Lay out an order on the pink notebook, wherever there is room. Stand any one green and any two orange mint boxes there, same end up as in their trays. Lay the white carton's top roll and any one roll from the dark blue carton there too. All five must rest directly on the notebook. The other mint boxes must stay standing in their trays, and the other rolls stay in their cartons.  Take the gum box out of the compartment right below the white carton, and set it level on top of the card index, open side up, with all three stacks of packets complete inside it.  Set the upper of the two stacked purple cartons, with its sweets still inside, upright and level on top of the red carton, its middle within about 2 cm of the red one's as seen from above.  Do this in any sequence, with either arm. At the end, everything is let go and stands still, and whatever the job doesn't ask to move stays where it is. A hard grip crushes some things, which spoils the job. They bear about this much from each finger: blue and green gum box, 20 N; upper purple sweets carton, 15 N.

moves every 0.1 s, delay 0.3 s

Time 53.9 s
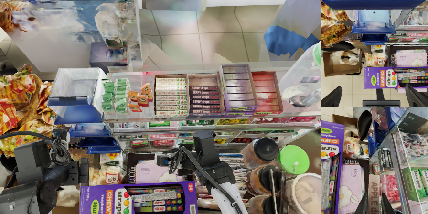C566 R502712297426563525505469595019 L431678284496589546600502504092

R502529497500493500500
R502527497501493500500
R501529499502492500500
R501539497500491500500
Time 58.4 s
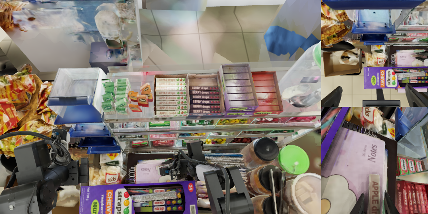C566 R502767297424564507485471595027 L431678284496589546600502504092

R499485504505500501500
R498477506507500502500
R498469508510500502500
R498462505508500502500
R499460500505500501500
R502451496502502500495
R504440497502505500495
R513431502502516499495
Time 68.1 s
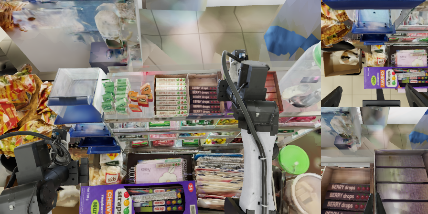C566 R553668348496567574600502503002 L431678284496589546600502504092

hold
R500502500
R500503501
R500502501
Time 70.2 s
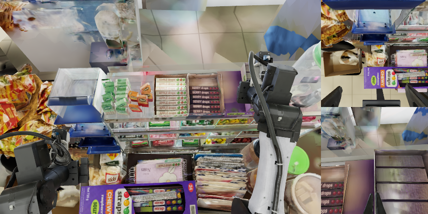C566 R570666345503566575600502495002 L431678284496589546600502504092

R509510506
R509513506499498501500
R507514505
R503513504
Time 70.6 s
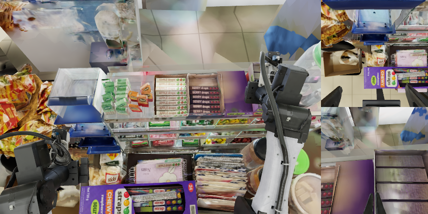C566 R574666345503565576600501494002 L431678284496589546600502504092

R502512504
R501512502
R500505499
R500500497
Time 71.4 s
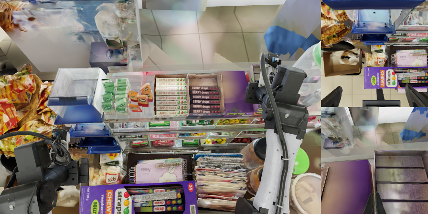C566 R576671347503567575600502494002 L431678284496589546600502504092

R500500498
hold
hold
hold
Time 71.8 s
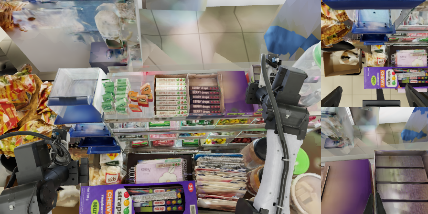C566 R576671347502566575600502495002 L431678284496589546600502504092

hold
hold
R500500500500500500515
R500500500500500500515
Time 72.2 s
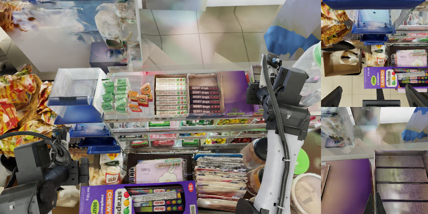C566 R576671347501566575600502496002 L431678284496589546600502504092

R500500500500500500509
R500502500
R500503501
R500503501
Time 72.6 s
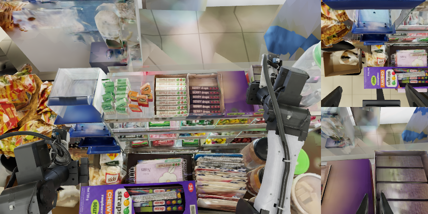C566 R576671347501566575600502496017 L431678284496589546600502504092

R500492497502500499500
R499482492504500499500
R497471486507500498500
R496464482508500498500
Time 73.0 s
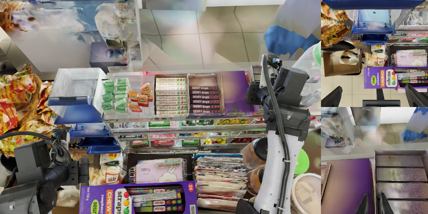C566 R576671346501566575600502496017 L431678284496589546600502504092

R497472476506500498500
R499484472
R500492459500501501500
R499493449499502502500
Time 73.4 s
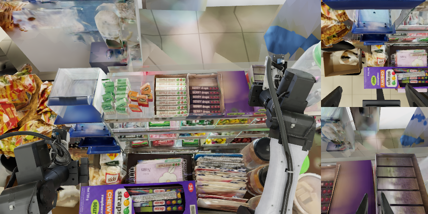C566 R575661341503560580600500497017 L431678284496589546600502504092

R488495454498513515540
R476498463496523527540
R468508481494534539540
R464516494491542546536
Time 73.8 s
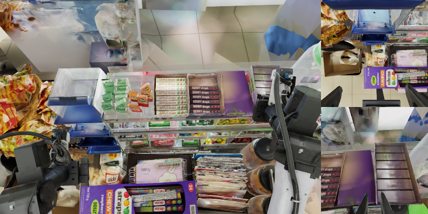C566 R574657325504560580600502493037 L431678284496589546600502504092

R465519500490547550524
R468513504491551551507
R468510506492553551500
R467510506491554551500
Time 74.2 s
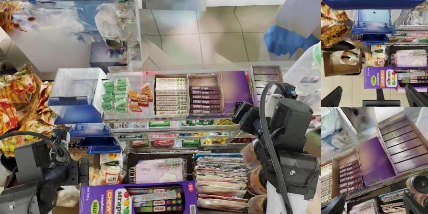C566 R559658318502567574584539463090 L431678284496589546600502504092

R464515509491549545500
R463518513492545539500
R468522515493532526500
R475524516493522514500
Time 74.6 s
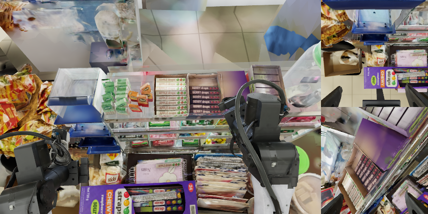C566 R546659319500574567533564430090 L431678284496589546600502504092

R486518513495513506500
R493513512497509501500
R498508509499506499500
R498506508499504498500
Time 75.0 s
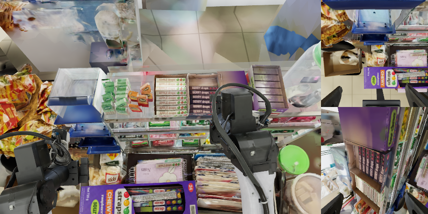C566 R537664322498578563501563422090 L431678284496589546600502504092

R498507507499503498500
R498507507499503498500
R499506506
R500505505
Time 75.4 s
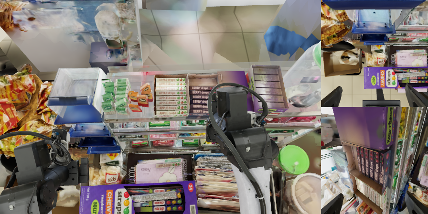C566 R537665323500578563498563422090 L431678284496589546600502504092

R500502503
hold
hold
hold
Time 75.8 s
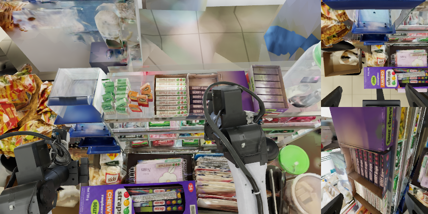C566 R537666324502579562497562421090 L431678284496589546600502504092

hold
R498510502497499499500
R498520503495500498500
R497531505493500497500
R498537504491501496500
R500532502492501497500
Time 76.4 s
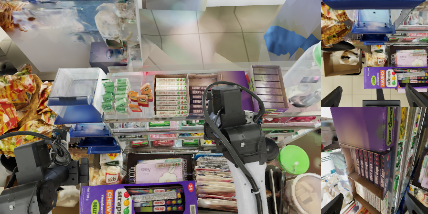C566 R537667325502579562497562421090 L431678284496589546600502504092

R500527501493501497500
R501523500494501498500
R500522501495501498500
R501521501495501498500
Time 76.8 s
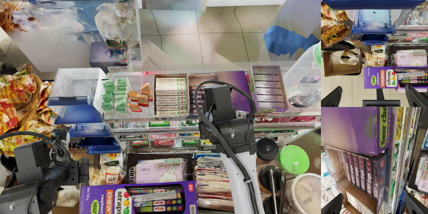C566 R536677327505583556499556417090 L431678284496589546600502504092

R500518499496501498500
R501516499497501499500
R501515498497501499500
R502514498
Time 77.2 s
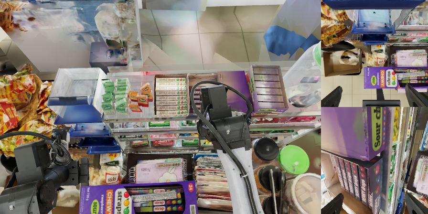C566 R536681327506584554499554416090 L431678284496589546600502504092

R502513498
R502510497
R502506495
R502503495
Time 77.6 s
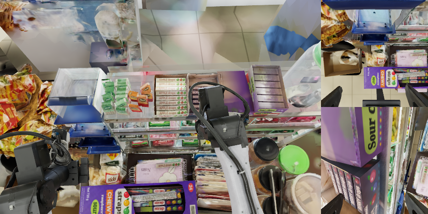C566 R535684328507585553499553415090 L431678284496589546600502504092

R502502495
R502502495
R502499496
R502498496
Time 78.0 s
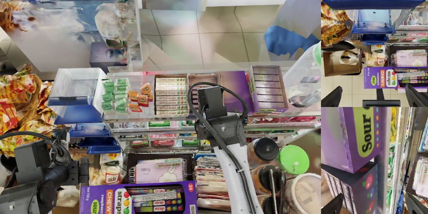C566 R535687328507585551499552414090 L431678284496589546600502504092

R502498497
R501498497
R501498498
R501498499
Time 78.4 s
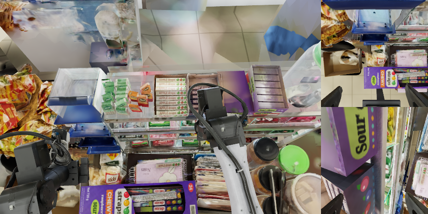C566 R536687328507586551499552414090 L431678284496589546600502504092

R501498499
hold
hold
R500501500
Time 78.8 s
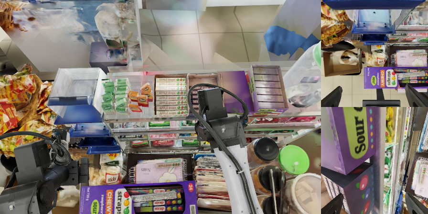C566 R536687327507585552499552414090 L431678284496589546600502504092

R500503500
R501506500
R500507501
R500506501
R500506501
R500505502
R500505502
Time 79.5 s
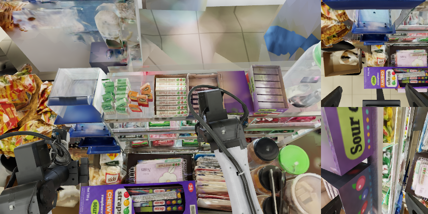C566 R536687327507585552499553415090 L431678284496589546600502504092

R500505502
R500505502
R500505502
R500505501
R500505501
R500505501
R500505501
R500505501
R500505500
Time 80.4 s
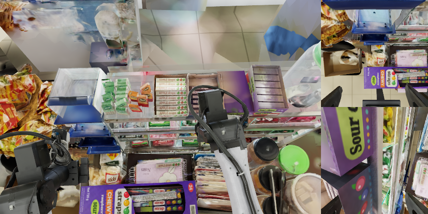C566 R536687327507585553499553415090 L431678284496589546600502504092

R499504503
R499504506
R499504508
R499504511
R498504512
R497504512
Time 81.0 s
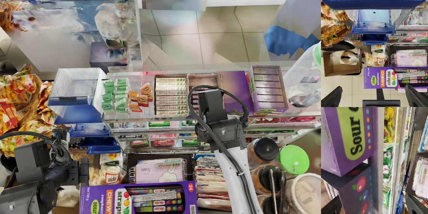C566 R536687328507585553498553415090 L431678284496589546600502504092

R497504512
R498504512
R498504512
R498504511
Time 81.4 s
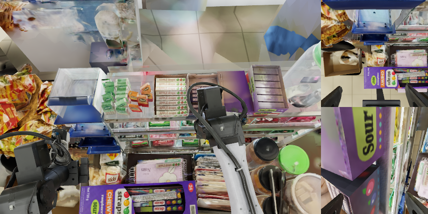C566 R535687331508584553498553415091 L431678284496589546600502504092

R499504511
R499504511
R500503509
R500504507
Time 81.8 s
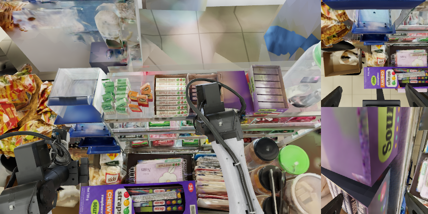C566 R535687334508584553498554416091 L431678284496589546600502504092

R500504505
R501504504
R501504504
R501504504
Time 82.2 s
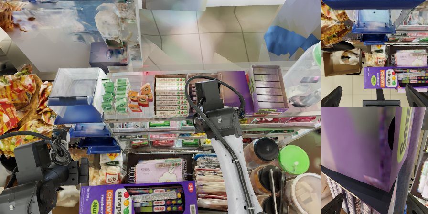C566 R535687335508584553498553415091 L431678284496589546600502504092

R501504503
R500504502
R500504500
R500503500
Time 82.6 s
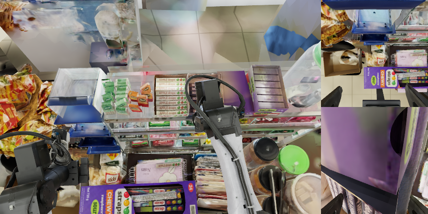C566 R535687336508584553499553415091 L431678284496589546600502504092

R500496499
R500489498
R500482498
R500475497
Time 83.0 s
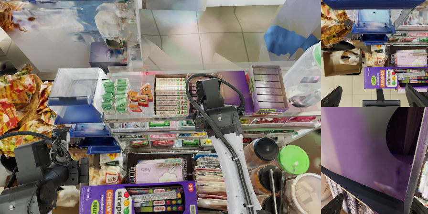C566 R535687336507585552499553415091 L431678284496589546600502504092

R500477497504499501500
R499478500506500501500
R499480500506500502500
R499480500506500502500
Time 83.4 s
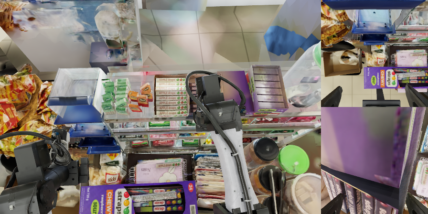C566 R535687334508588547500547412091 L431678284496589546600502504092

R499481500506500501500
R500481500506500501500
R500483499506500501500
R500486498504500501500
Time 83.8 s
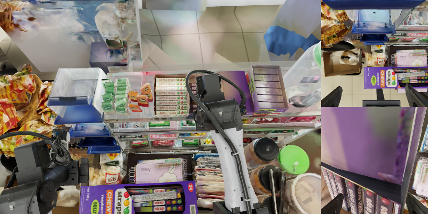C566 R535686335507588547500548412091 L431678284496589546600502504092

R500488498504500501500
R500488498504500500500
R500490497503500500500
R500491498
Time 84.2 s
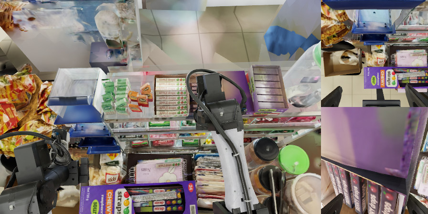C566 R535685335507587549499549413091 L431678284496589546600502504092

R500497499
hold
R500502501
R500503501
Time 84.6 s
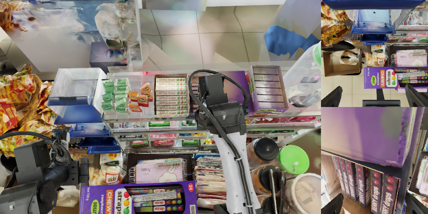C566 R535681334506585552499552415091 L431678284496589546600502504092

R500502501
R500502501
R500502501
R500502501
R500502501
R500502501
R500502501
R500503500
R500503500
R500504500
R501499492
R501494484
R503487473
R505479463
R503469470506499503460
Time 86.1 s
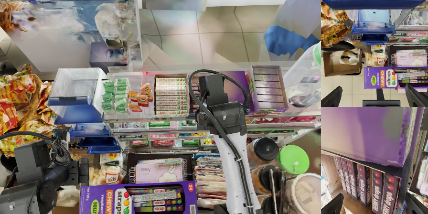C566 R535681334507585552499552415091 L431678284496589546600502504092

R501466481510499505460
R498471490510498505460
R497477495508497505471
R496487496504497504482
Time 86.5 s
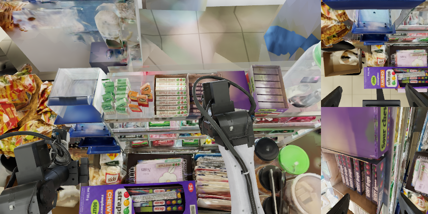C566 R537674327507584554499554416062 L431678284496589546600502504092

R495491496503497504495
R496491496503497504500
R496492495502497503500
R497493494502498503500
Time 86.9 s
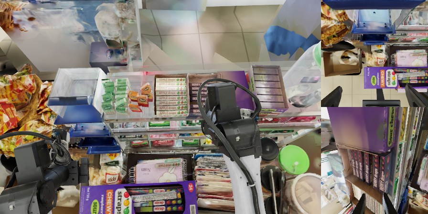C566 R536669326505580560499560420023 L431678284496589546600502504092

R498493494502498503500
R499494495
R499499497
R500503500
